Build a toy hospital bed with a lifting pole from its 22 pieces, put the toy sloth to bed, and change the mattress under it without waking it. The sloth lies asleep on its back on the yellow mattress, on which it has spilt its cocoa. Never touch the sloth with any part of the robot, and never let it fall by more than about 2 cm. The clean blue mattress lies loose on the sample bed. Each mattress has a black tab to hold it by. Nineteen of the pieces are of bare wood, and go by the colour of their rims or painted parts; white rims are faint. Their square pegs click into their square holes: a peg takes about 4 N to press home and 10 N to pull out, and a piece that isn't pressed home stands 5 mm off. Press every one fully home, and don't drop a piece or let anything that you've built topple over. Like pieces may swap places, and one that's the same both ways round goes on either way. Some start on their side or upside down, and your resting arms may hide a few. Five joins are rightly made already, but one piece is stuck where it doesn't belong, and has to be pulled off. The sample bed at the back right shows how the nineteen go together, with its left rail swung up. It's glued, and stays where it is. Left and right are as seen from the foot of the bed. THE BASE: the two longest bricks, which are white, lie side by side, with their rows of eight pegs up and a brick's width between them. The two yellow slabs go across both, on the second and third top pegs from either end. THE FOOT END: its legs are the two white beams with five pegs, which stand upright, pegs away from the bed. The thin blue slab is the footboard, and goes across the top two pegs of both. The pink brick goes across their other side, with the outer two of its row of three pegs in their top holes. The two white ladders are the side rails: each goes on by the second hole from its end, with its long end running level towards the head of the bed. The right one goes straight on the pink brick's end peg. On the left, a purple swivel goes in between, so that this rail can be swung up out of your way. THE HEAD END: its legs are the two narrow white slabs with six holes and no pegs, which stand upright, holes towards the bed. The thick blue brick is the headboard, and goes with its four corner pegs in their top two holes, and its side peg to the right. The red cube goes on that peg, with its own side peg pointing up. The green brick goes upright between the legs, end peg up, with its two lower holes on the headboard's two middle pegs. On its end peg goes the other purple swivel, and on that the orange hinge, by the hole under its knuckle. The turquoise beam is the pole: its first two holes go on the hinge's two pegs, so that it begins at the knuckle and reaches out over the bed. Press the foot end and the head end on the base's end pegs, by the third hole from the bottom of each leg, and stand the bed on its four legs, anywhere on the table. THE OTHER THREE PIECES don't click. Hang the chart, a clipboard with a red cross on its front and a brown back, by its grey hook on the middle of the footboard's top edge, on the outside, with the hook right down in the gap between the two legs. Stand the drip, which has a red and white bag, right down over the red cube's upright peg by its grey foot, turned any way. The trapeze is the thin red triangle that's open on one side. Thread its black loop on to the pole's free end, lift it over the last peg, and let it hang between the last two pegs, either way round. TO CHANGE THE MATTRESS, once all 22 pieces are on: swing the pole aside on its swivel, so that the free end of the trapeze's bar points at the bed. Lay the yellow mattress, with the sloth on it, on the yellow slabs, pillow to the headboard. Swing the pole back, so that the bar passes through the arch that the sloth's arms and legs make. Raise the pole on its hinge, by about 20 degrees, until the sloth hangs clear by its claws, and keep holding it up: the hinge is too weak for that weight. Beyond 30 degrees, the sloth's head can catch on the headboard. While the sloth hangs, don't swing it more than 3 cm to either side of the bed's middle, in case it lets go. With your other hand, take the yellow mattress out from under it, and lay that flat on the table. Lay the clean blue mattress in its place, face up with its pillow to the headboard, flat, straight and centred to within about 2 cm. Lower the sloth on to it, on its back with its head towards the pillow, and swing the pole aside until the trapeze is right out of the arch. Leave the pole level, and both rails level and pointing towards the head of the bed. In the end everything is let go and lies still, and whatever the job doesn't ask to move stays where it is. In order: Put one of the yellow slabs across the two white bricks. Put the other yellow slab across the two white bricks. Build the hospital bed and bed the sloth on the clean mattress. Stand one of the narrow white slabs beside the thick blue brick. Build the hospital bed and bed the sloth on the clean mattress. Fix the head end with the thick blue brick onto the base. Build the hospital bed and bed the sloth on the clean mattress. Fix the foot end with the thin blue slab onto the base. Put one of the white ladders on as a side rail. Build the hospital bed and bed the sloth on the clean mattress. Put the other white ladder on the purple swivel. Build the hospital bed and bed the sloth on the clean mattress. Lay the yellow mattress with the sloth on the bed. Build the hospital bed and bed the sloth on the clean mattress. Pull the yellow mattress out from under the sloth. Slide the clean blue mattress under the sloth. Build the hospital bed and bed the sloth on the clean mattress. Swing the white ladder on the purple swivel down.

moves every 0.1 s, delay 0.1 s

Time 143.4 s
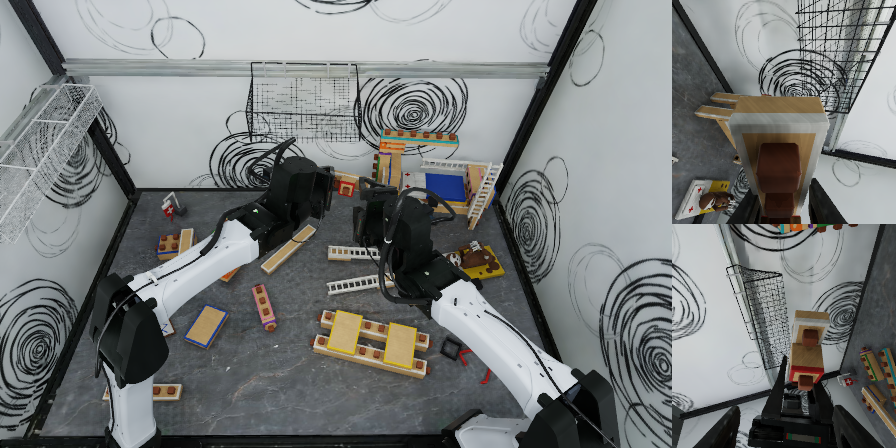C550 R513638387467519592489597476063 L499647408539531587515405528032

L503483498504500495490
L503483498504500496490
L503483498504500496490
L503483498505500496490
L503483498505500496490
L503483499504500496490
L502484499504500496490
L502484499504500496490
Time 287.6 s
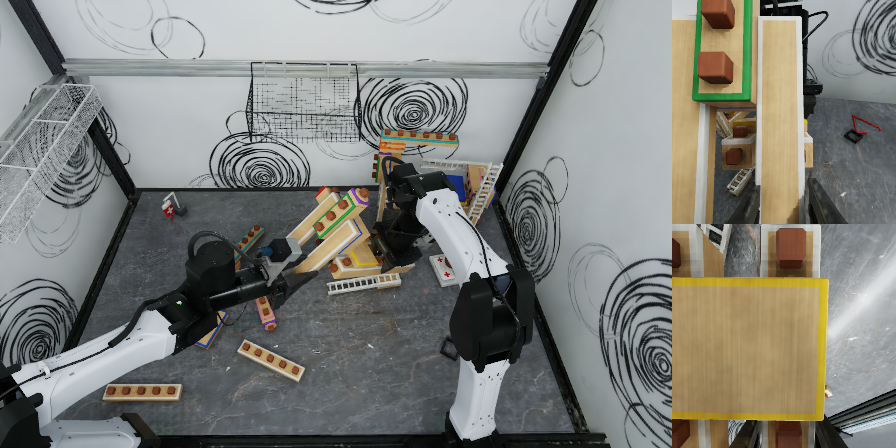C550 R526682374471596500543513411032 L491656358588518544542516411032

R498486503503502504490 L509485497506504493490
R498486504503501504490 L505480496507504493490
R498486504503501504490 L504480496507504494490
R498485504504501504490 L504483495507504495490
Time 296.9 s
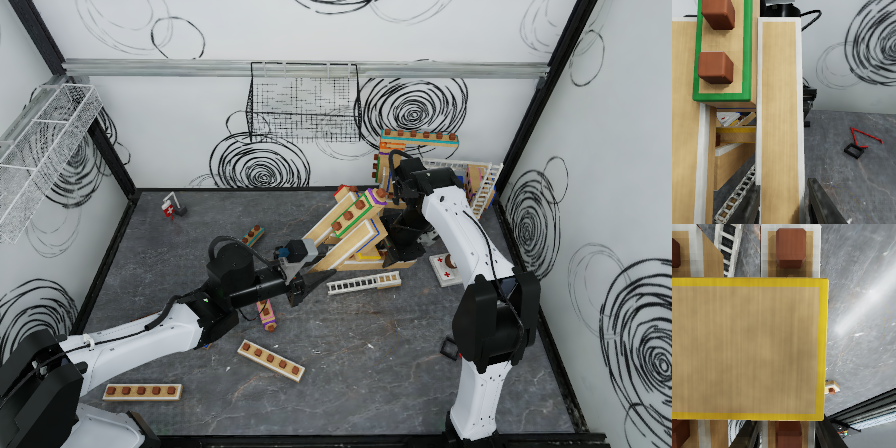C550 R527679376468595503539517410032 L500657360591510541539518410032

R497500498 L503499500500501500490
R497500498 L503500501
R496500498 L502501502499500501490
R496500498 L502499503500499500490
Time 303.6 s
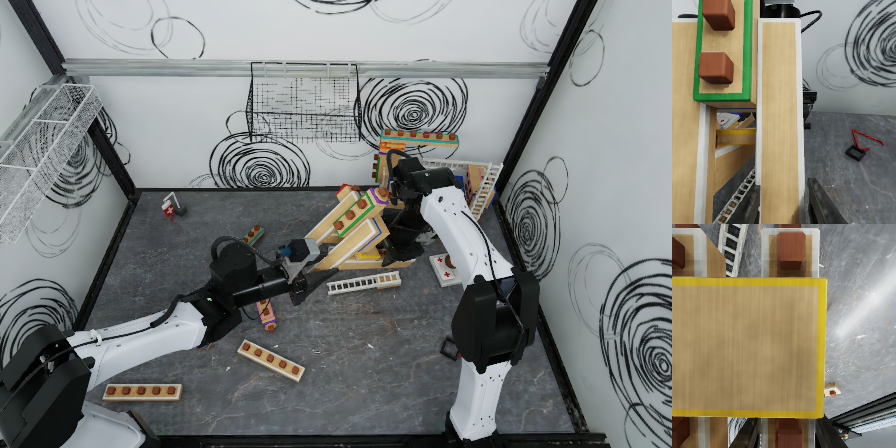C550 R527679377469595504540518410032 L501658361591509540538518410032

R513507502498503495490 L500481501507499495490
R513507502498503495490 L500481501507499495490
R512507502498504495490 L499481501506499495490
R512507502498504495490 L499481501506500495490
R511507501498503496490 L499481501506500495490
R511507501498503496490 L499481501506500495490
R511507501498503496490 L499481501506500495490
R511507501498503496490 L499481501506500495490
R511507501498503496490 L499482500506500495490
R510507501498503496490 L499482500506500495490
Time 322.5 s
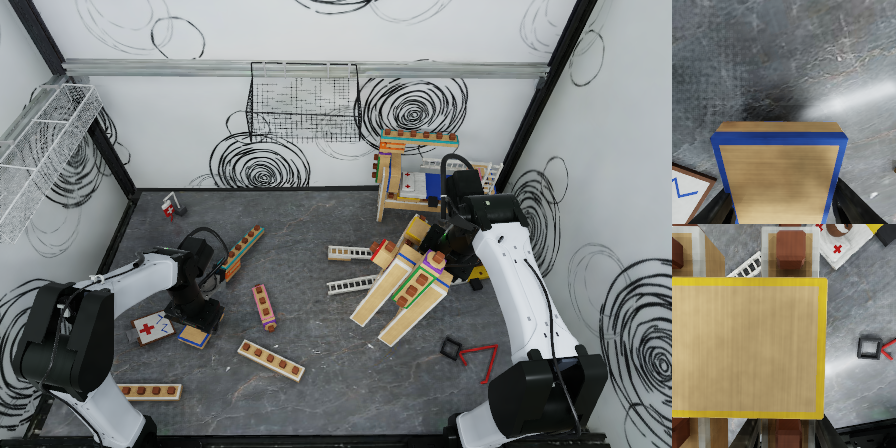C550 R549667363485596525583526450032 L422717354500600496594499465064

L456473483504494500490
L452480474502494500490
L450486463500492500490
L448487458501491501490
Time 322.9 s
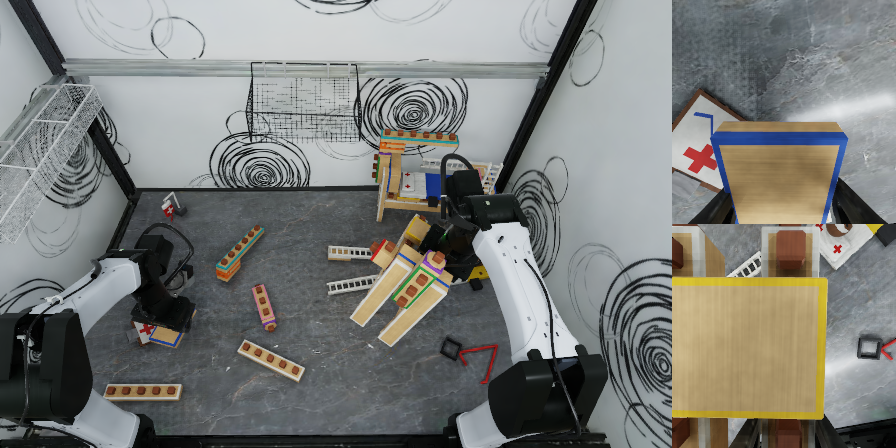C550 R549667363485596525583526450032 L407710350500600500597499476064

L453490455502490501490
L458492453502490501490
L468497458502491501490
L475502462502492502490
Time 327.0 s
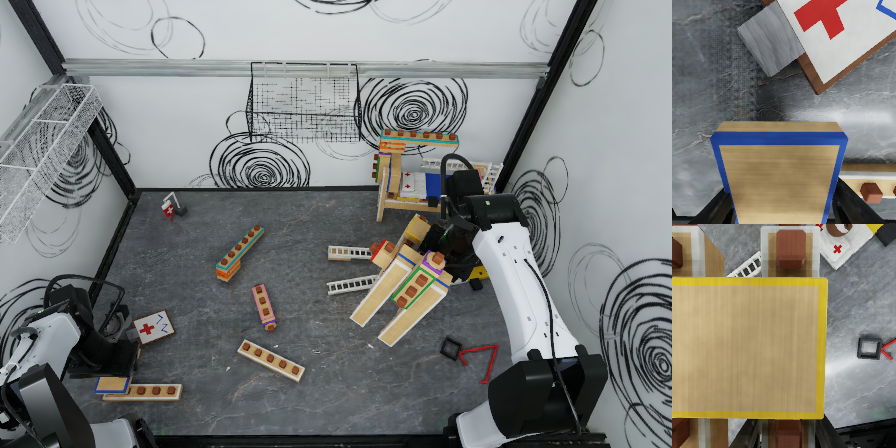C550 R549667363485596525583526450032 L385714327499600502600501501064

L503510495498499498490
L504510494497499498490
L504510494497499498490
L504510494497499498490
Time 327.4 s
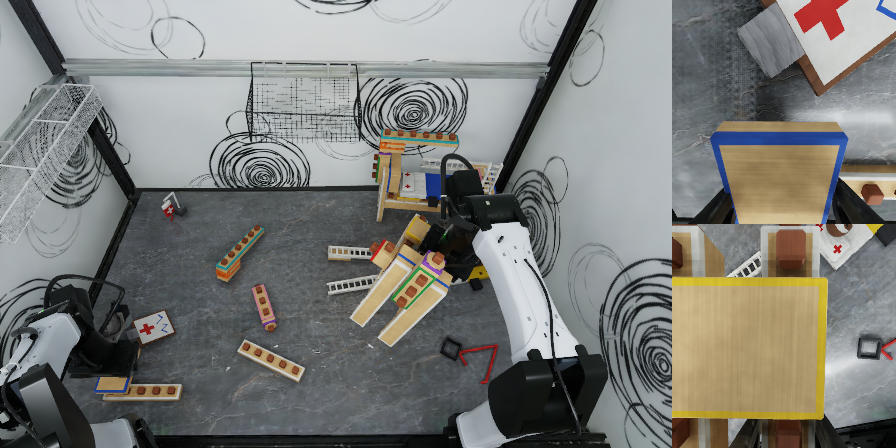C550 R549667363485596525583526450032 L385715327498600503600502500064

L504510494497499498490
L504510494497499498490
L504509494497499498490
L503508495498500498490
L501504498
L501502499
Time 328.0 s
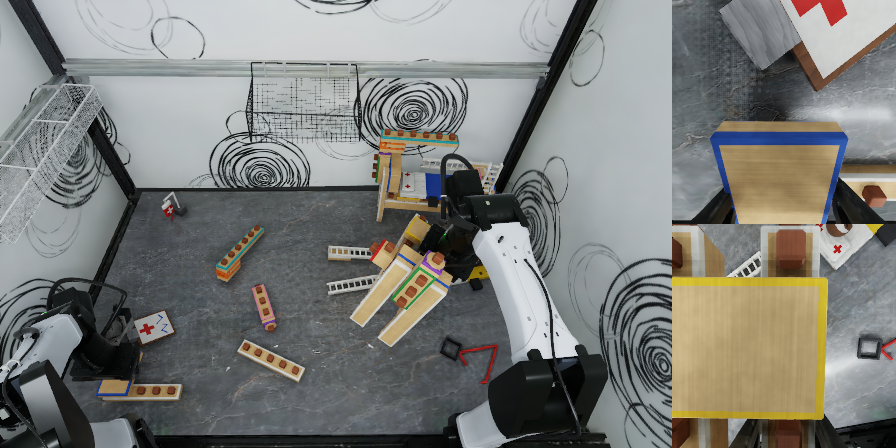C550 R549667363485596525583526450032 L386716326500600501600500500064

L501502499
L501502499
L501502499
L501502499
L501502499
L501502499
L501502499
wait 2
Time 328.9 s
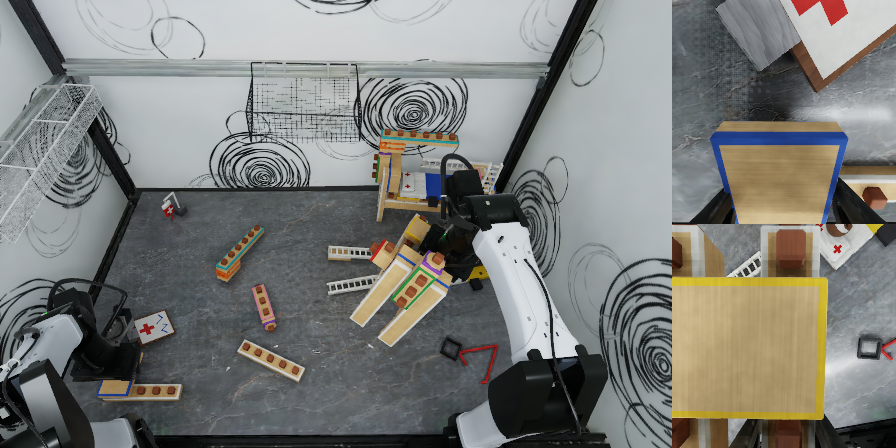C550 R549667363485596525583526450032 L386717326500600501600500500064

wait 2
L500501500
L499503501500499500490
L500505500500499499490
L501506500499499498490
L502506498
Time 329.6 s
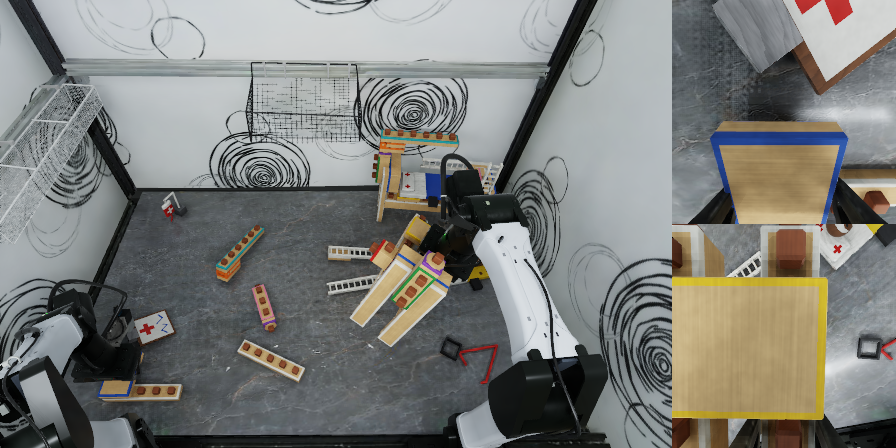C550 R549667363485596525583526450032 L386718325501600500600499501064

L502505497498499499490
L500504497499499500490
L499503498499499501490
L499502500500500501490
L499501502501500501490
L501500501
L502500499500500499490
L502499497
L502498495498500499490
L501497496499499500490
L499497497499500502490
L499496499500500501490
L499496500501500501490
L500496500
L500495499499500500490
L500495499
L500495499
L500495499
L500495499
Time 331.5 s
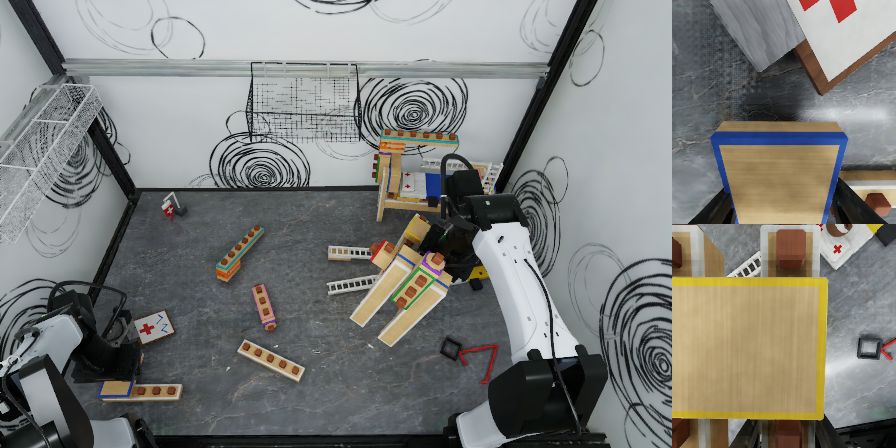C550 R549667363485596525583526450032 L386718325502600500600498501064

L500500500
L500500500
hold
hold
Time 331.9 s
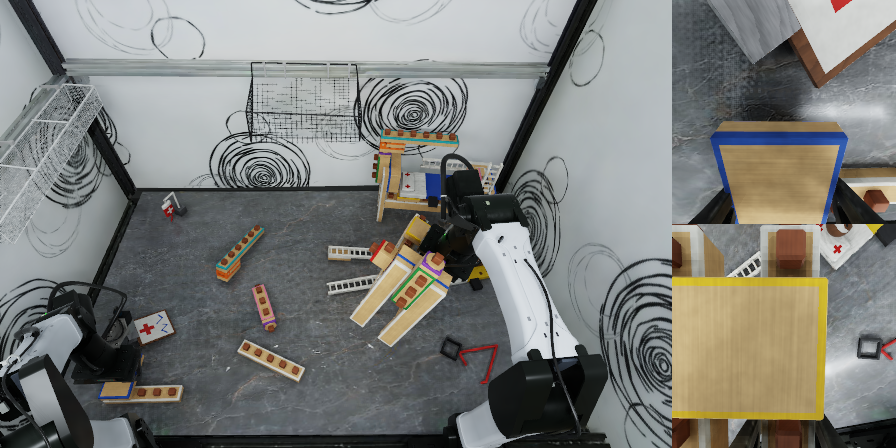C550 R549667363485596525583526450032 L387718325502600499600498501064

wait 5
L498502501501499501490
L499504501
L500505500501498501490
L501506498
L501505496499498500490
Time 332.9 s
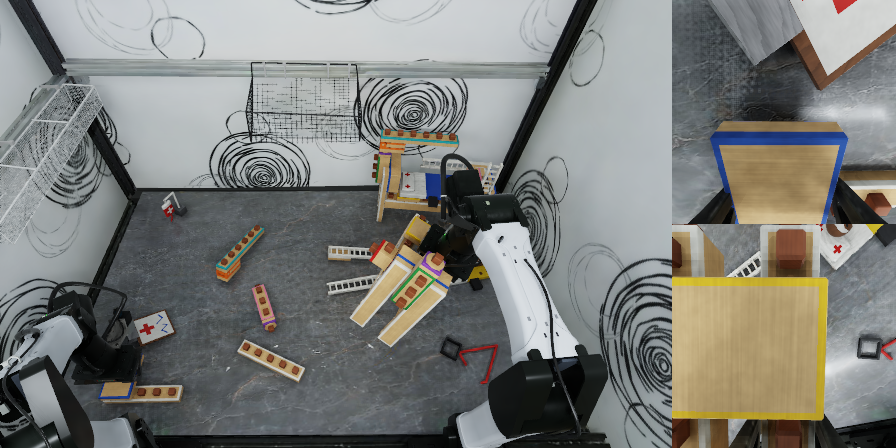C550 R549667363485596525583526450032 L387718325501600500600499502064

L500504496499499501490
L499503497
L499503499499499501490
L499503500501499501490
L501502499500499500490
L503502497500499499490
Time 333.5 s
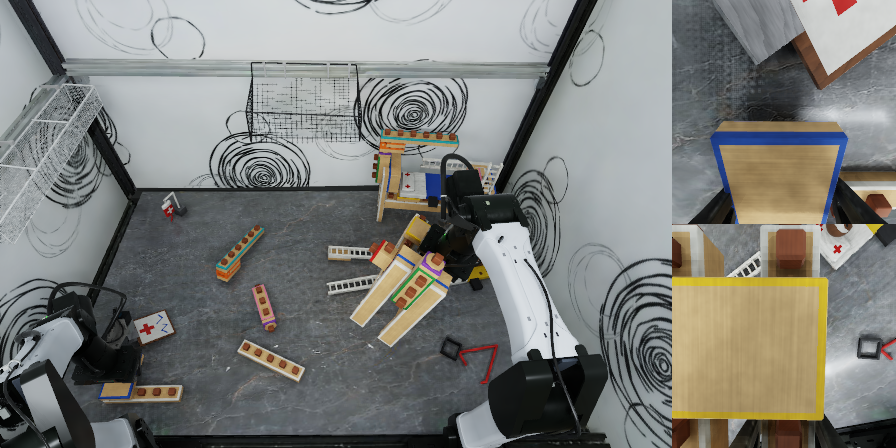C550 R549667363485596525583526450032 L387718325501600501600499502064

L503502495498499499490
L503502492497499499490
L501502493497499500490
L500504494
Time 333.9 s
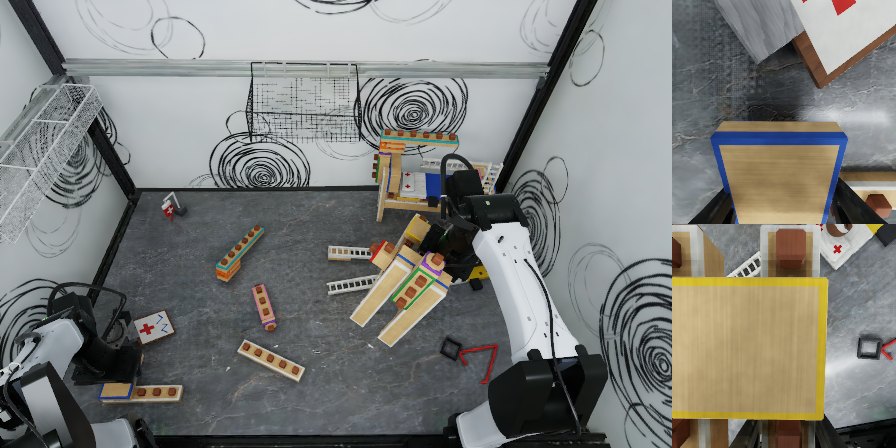C550 R549667363485596525583526450032 L387718325500600502600500502064

L500504496499499500490
L501505498
L501505499
L501504499498500499490
L501504499
L501504499
L500503499
L500503498
L500500500500500500490
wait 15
L501502499
L501504499
L502506498499500499490
L503508498
L504510497498499498490
L505512496498499497490
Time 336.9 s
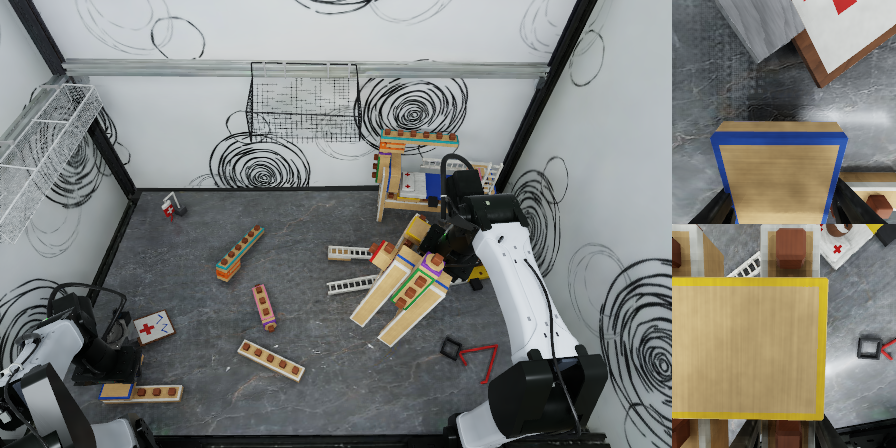C550 R549667363485596525583526450032 L387718325500600502600500503064

L506513495497499497490
L506514495497499496490
L507515494497499496490
L507515495497499496490
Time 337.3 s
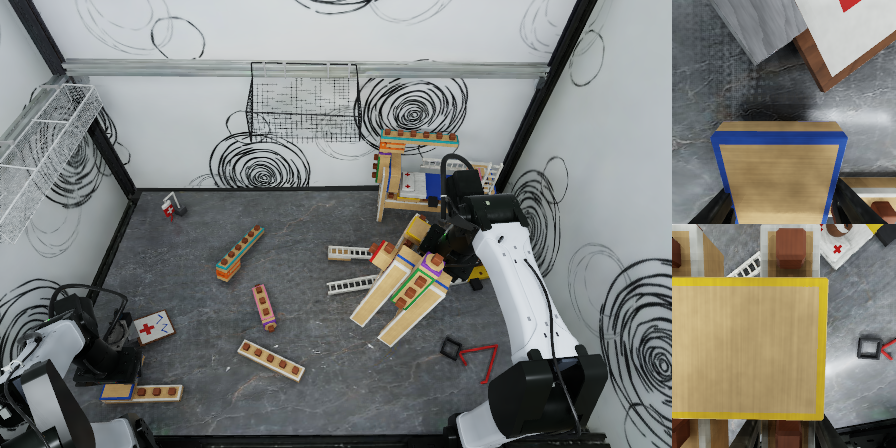C550 R549667363485596525583526450032 L386720325500600502600500502064

L508514494497499496490
L508514493497499496490
L506511494497499496490
L505508495497499497490
L503505495497499498490
L502502496498499499490
L501502497
L501502497
L501502497
L501502498
L501502498
L501502498
L501502497
L501502497
L502504497
L503506496498499498490
L504508496498499498490
L505509495498499497490
L506511494498499497490
L507513493498499496490
L509515492498499495490
L510517491498499495490
L510517491497499495490
L510516491497499495490
L508513493497499496490
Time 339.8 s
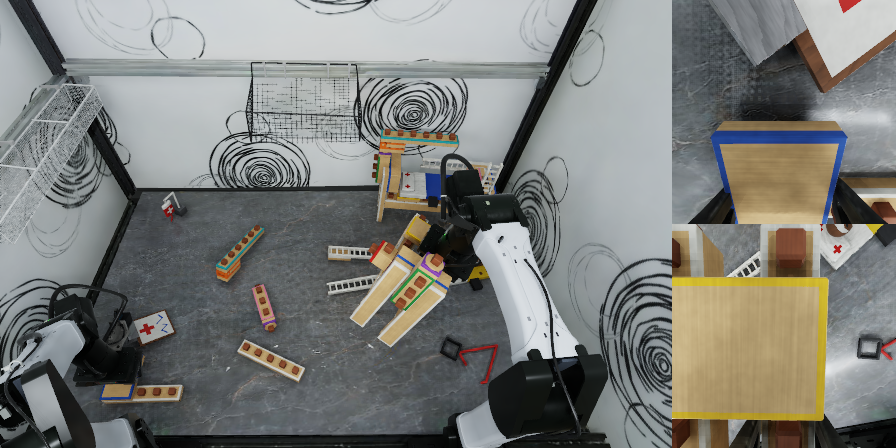C550 R549667363485596525583526450032 L386720325500600502600500502064

L505509494498499497490
L503505495498499498490
L501502497498499499490
L501502497
L501502498
L501502498
L501502498
L501502498
L501502498
L501502498
L500502498
L500502498499499499527
L501502498499499499527
L501502498499499499524
L501502498
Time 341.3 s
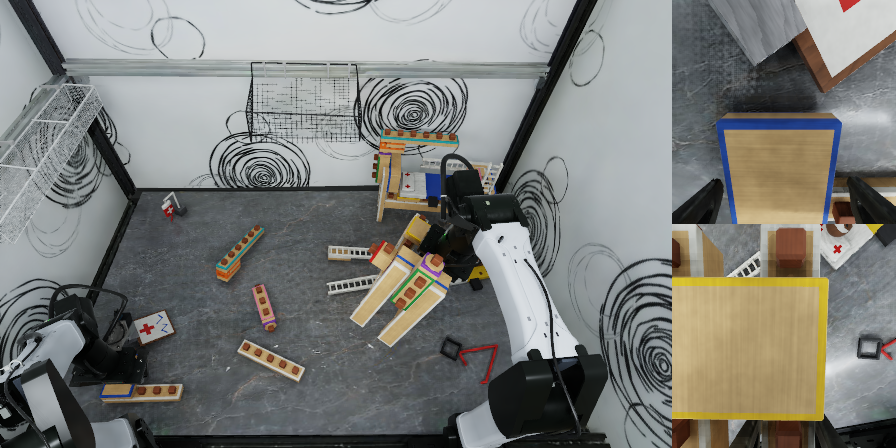C550 R549667363485596525583526450032 L387720325500600502600500502089

L501502498
L501502498
L501502498
hold
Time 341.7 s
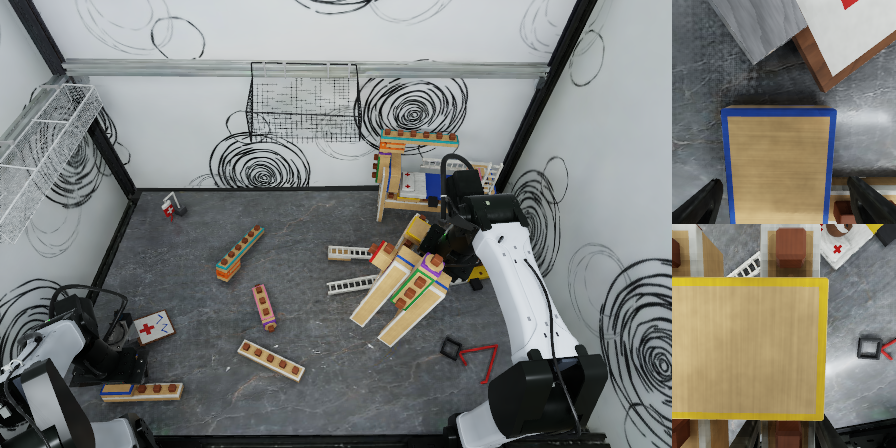C550 R549667363485596525583526450032 L387720324501600502600499503089

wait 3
L501495498499500499500
L503490495498500498500
L504482494497500498500
L503475496
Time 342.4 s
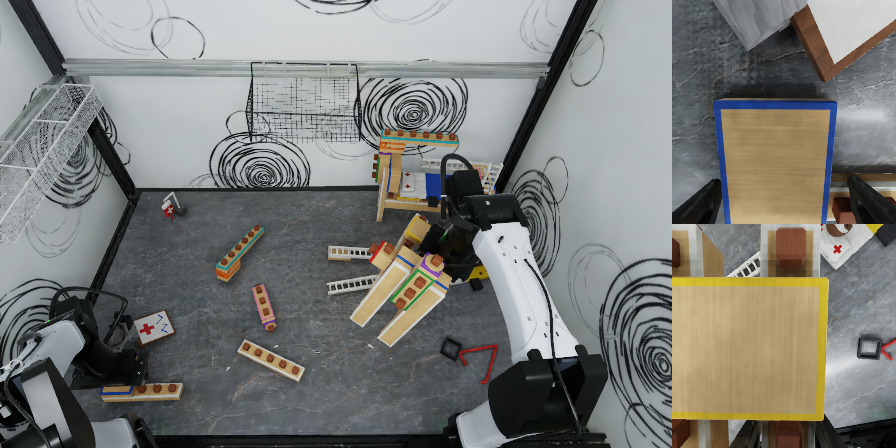C550 R549667363485596525583526450032 L387720323502600499600498504089

L500466498500501500500
L500462497501502501500
L498471488
L497483479501502502500
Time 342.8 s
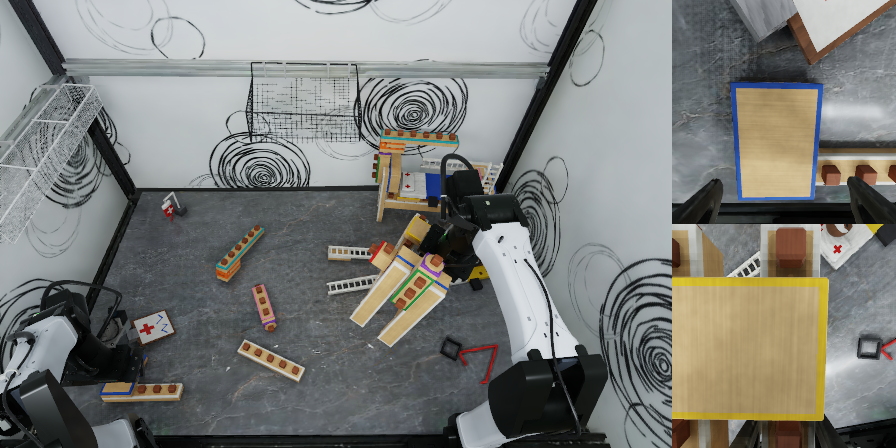C550 R549667363485596525583526450032 L387712322502600499600498504089

L498498480
L501509486500503501500
L503509492498503500500
L501505497
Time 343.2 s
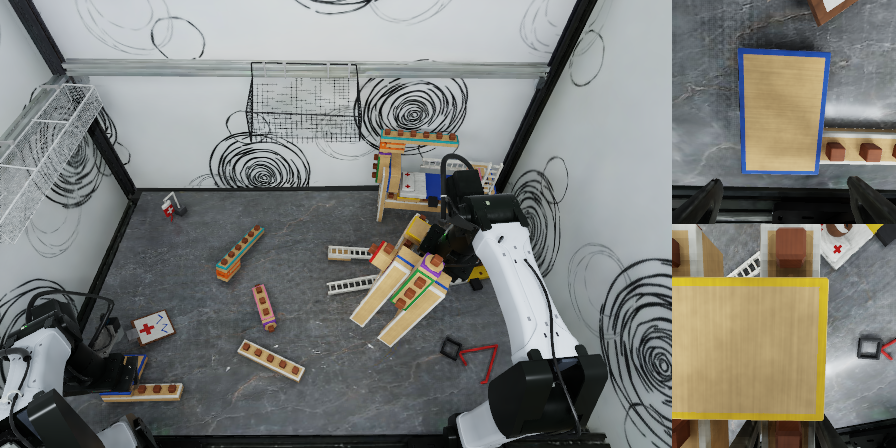C550 R549667363485596525583526450032 L387712317502600499600498506089

L498499501501502502460
L498499501501502502460
L499499500500502501460
L499499500500502501460
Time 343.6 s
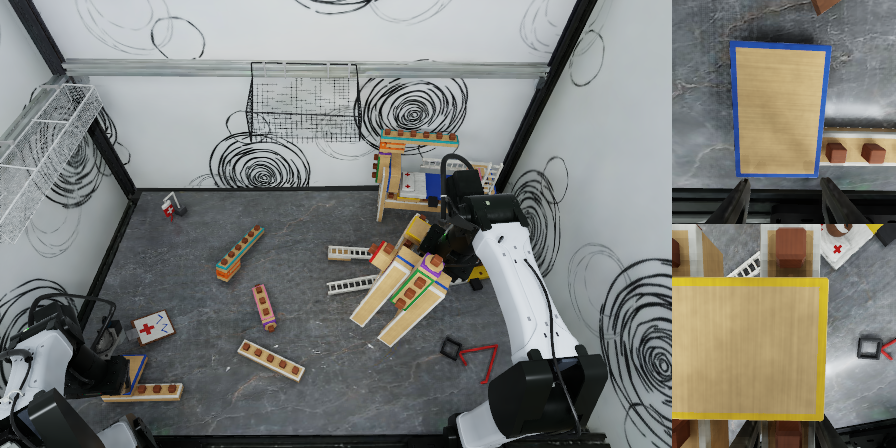C550 R549667363485596525583526450032 L387713316502600499600498506046

L499498500500502501460
L499498500500502501478
L499498500
L499498500
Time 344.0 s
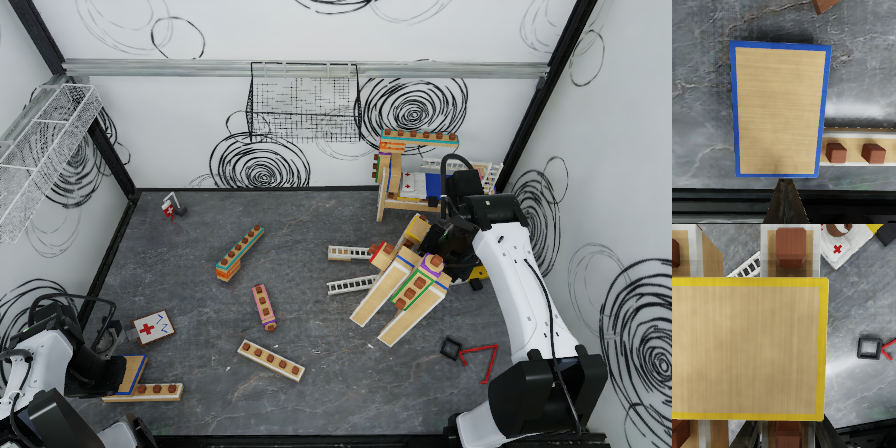C550 R549667363485596525583526450032 L387713316502600499600498506000

L499498500
L499498500
L499498500
hold
hold
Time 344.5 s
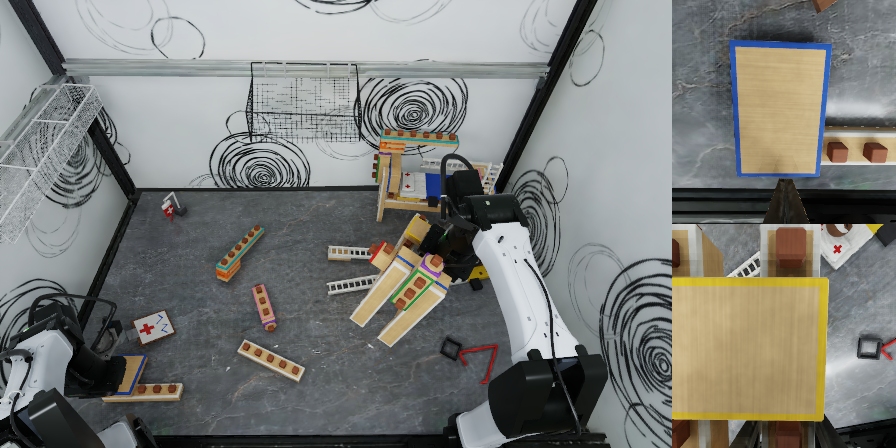C550 R549667363485596525583526450032 L387713316502600499600498504000

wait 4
L499499501
L499499502
L499499502
L499499502
L499499502
L499499502
L499499502
L499499501
hold
hold
hold
L500502501
L500505501
L500507501
L499509500
L502514497
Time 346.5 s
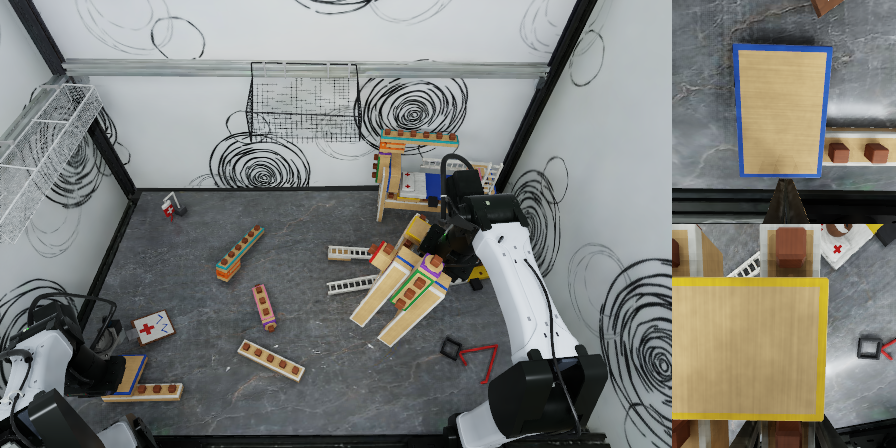C550 R549667363485596525583526450032 L386712317501600500600499504000

L505519494497500498500
L507519491496500497500
L507516491496500497500
L507514491496500497500
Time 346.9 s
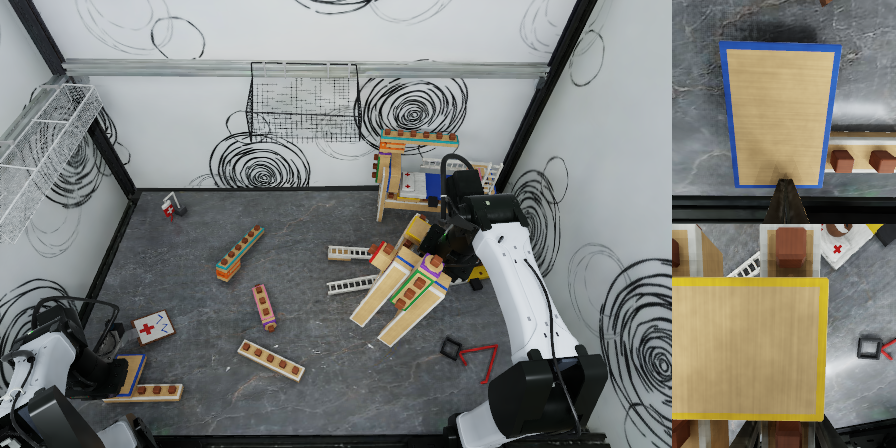C550 R549667363485596525583526450032 L387715316501600498600499504000

L507513491496500497500
L508513490496500496500
L509515488495500496500
L509515489495500496500
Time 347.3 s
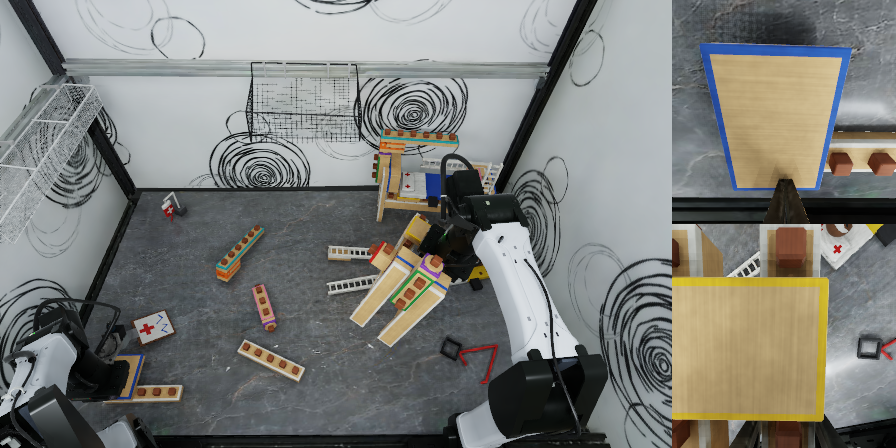C550 R549667363485596525583526450032 L387716315502600498600498504000

L510515489495500496500
L507511493497500497500
L503507496498500498500
L500502500500500499500
L498497504502500501500
L498498504
L498498504
L499499502
hold
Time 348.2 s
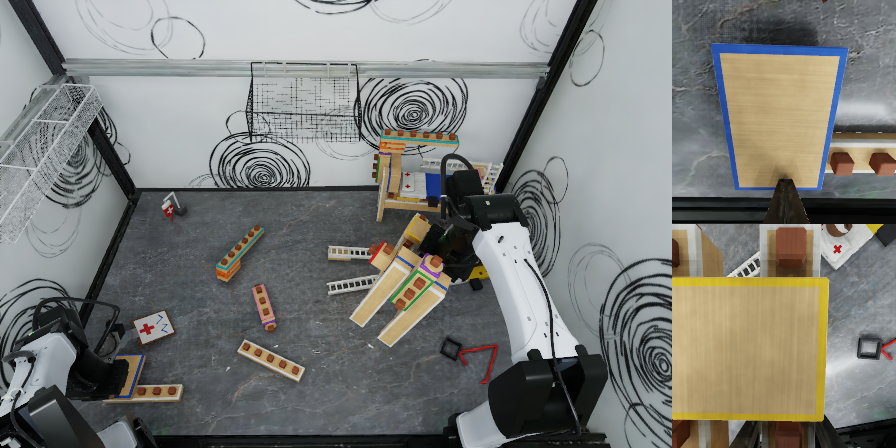C550 R549667363485596525583526450032 L387716316501600498600499504000

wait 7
R500505503501501498490 L501497500500500499500
R500509507502502495490 L502495499499500499500
R499518509503502492490 L502490498
R497523510504502490490 L504488496498500498500
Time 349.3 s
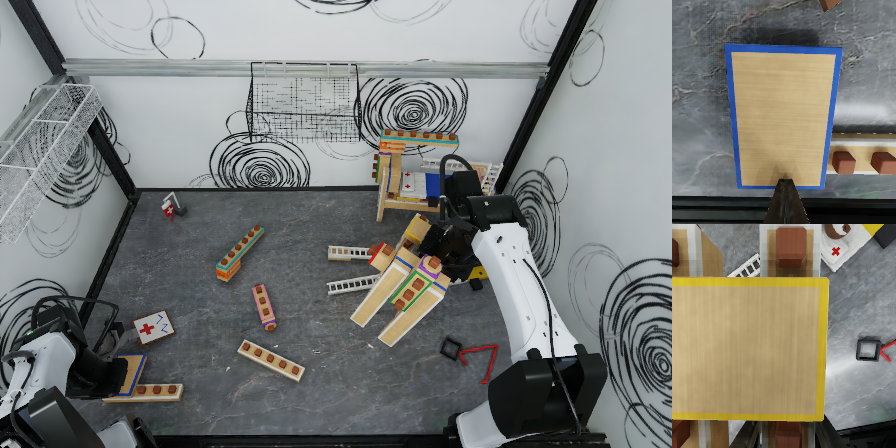C550 R549668363487596525583525450032 L386715317500600500600500504000

R495529510505502488490 L505485494497500497500
R494531511506503487490 L506484493496500497500
R494532510508503486490 L506481492496499497500
R494531509510503486490 L506479492497498498500
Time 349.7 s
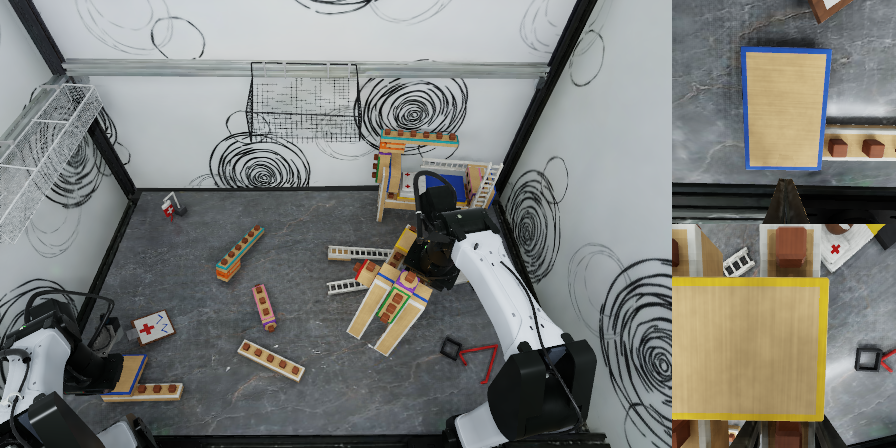C550 R546679364497597525586515452032 L386710317500600500600500504000

R495531507511503486490 L503480501496498499500
R495529505512503487490 L501482510495498499500
R498515507511503491490 L501490509495498499500
R499511506510503492490 L501499511494498499500
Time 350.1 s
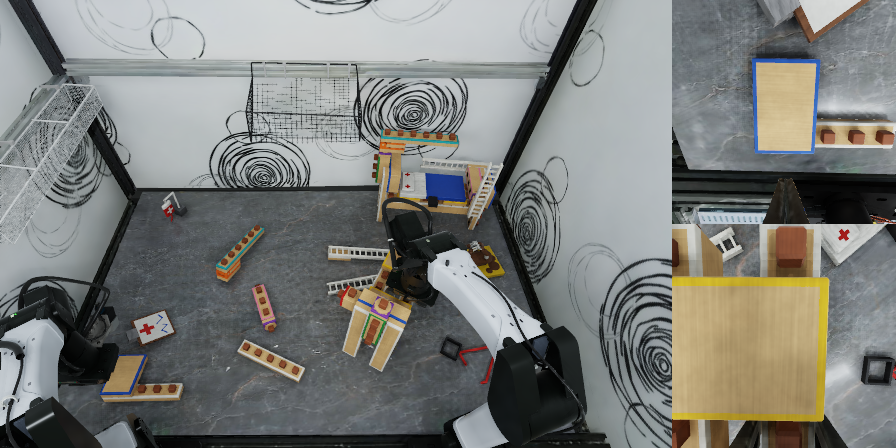C550 R542693362508596526589505454032 L386702320499600500600500503000

R500509506510503493490 L502504510493498499500
R500513502509502493490 L501505514494499500500
R501513499506501494490 L500507511495499500540
R503509501506502495490 L500509506497498501540
